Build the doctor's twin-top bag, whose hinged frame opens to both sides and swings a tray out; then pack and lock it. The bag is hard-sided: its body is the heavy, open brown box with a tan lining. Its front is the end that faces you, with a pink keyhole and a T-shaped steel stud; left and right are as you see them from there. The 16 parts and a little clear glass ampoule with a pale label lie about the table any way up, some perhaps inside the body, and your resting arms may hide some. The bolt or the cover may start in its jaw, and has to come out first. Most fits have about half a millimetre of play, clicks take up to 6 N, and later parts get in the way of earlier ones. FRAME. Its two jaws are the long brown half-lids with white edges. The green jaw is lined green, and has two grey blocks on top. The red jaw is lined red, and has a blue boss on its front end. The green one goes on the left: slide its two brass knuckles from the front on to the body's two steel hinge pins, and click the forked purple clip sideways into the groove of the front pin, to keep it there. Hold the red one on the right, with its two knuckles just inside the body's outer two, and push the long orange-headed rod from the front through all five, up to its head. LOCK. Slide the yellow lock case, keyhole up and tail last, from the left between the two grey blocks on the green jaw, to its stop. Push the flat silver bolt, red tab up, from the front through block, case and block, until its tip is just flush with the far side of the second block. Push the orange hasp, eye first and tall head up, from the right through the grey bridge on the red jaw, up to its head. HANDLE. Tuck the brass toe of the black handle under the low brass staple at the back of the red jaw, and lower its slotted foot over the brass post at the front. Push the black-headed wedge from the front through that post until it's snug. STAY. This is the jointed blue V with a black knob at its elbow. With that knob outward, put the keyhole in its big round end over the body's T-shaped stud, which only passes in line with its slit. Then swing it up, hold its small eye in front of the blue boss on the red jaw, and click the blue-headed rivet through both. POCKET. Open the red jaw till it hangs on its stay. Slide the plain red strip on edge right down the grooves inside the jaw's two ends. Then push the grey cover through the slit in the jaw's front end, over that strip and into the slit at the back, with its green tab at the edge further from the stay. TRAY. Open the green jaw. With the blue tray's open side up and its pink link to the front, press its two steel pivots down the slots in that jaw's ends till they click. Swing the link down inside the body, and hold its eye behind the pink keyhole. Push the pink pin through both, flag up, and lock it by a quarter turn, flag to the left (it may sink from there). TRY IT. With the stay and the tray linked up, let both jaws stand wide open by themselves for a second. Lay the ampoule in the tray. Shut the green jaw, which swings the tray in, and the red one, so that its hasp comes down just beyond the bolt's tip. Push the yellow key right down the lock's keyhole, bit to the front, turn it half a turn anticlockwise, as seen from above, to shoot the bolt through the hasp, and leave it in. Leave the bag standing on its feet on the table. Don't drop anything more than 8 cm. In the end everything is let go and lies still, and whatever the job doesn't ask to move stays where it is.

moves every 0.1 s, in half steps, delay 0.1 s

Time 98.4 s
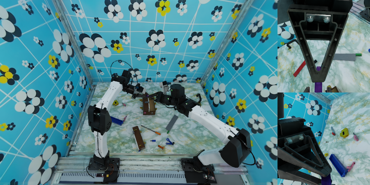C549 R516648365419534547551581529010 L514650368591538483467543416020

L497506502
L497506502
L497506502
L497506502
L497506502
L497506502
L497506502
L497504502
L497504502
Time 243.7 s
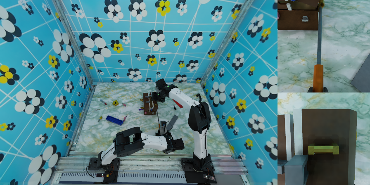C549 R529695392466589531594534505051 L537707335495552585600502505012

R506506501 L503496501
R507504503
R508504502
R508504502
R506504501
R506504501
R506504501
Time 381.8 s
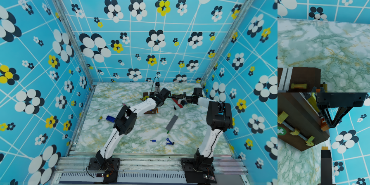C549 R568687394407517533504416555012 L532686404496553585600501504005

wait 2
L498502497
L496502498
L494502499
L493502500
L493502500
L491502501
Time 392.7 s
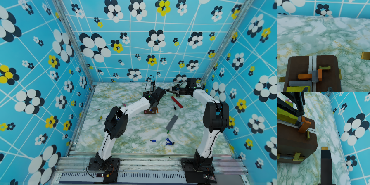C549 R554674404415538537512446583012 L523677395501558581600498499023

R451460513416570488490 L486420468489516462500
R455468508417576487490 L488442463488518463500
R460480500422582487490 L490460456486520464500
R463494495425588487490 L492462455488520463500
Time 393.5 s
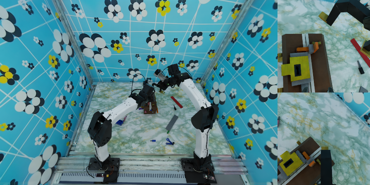C549 R533661402450574545567500574012 L518672383533567566594468486023

R504506459478612488490 L503476450496522454500
R511510455489614490490 L503482450498522453500
R519530464500600493490 L502490448498522453500
R527534472511586495490 L504496445501522454500
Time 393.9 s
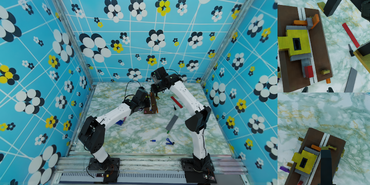C549 R527666392478585548593503537012 L515678373548567557586453482023

R528520496520560501490 L506498448502522456500
R518494520528540506490 L508498454503522457500
R503472534531526511490 L512488471508516461500
R495466532528516510490 L512482482510514467500
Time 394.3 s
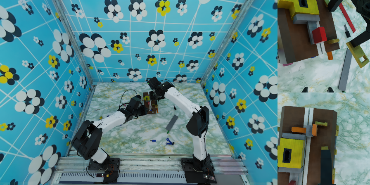C549 R530678387497588547599497512012 L512689362562564546577440479023

R493466526524512508490 L514468493513510472500
R493468519520508506490 L513460501514506474500
R497468514519506504490 L512454507515504478500
R498466511517506503490 L509452511512502482500
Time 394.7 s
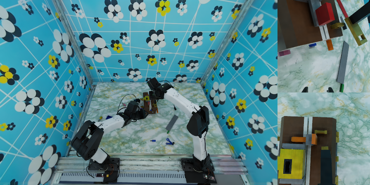C549 R529679389496586552600499508012 L513694358569559543571434476023

R499466510516504502490 L507450514512500485500
R501466509516504502490 L506452513511500488500
R501466509516504502490 L505454511511500488500
R501466509514504503490 L505456511510500489500
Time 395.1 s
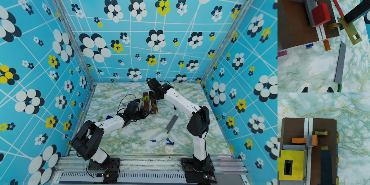C549 R529679389496585553600500508012 L514693359570557543570433475023

R501466509513504501490 L503456512510500489500
R501466509513504501490 L503458512511498491500
R501466509513504501490 L503458512511498491500
R501466509513504501490 L503458512511498491500
R501466509513504501490 L503458512511498491500
R501466509513504501490 L503458512511498491500
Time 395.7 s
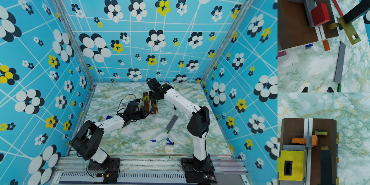C549 R529679389497585553600499507012 L514693359571557542569433475023

R501468509512504504490 L503458512511498491500
R498470508511502505490 L502460511509498492500
R498474508509502503490 L501470509507498493500
R500480507507502503490 L502482506
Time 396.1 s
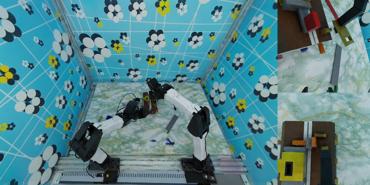C549 R529677389497583555600499507012 L514689359572553545568432473023

R500482507507502503490 L502490506
R497482507507500503490 L501494504
R497482507507500503490 L501494504
R497482507507500503490 L501494504
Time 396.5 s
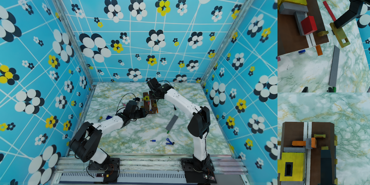C549 R529677389498583555600499506012 L514688360572552545567431472023

R499482506507500503490 L502496503
R497482507507500503490 L501496504
R499482506507500503490 L501496504
R498486504 L499496503
R499486503 L501496502
R499488503 L499496503
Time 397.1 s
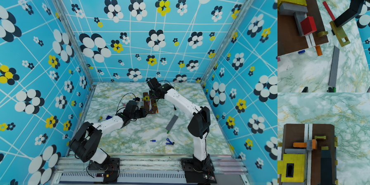C549 R529676390497583556600499506012 L514688360572552545567431472023

R499490503 L499496503
R499492503 L499496503
R499492503 L499496503
R501492502 L499496503
R498500504501502502490 L501496502
R494508506 L501496502
R494510506 L501496502
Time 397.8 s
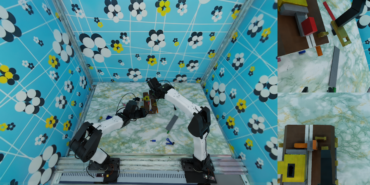C549 R529676390497582557600500506012 L514688360572552546567431472023

R493516507 L501496502
R492522505501504502490 L501496502
R492528505 L503496501
R493528504 L503496501
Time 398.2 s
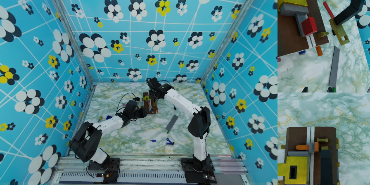C549 R528676390496582558600501505012 L514688360572552546567431472023

R495526511 L501496502
R498526516 L503496501
R498528518 L503496501
R499528517 L503496501
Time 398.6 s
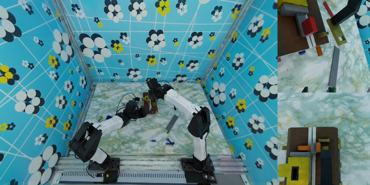C549 R527676391496581558600502505012 L514688360572552546567431472023

R498528516 L503496501
R498526516 L503496501
R498524516 L501496502
R500524514 L501496502
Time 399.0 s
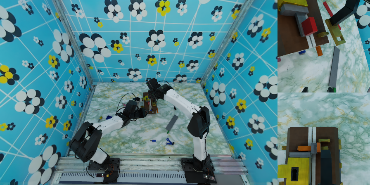C549 R527677391496581558600502505012 L514688360572552546567431472023

R500524514 L503496501
R500524514 L503496501
R500524514 L503496501
R499524513 L501496502
R498522511 L501496502
R500512507 L501496502
R500502507
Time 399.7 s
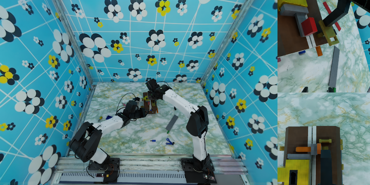C549 R526680392497582557600501505012 L514688360572552546567431472023

R502502506
R502502506
R502502506
R501502504
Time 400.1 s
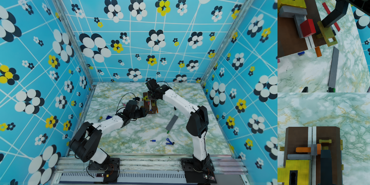C549 R526679392497582557600501505012 L514688360572551546567431472023

R502502506
R502502506
R501502504
R502502506
R502502506
R502502506
R502502506
R502502506
R501504504
R501504504
R501504502
hold
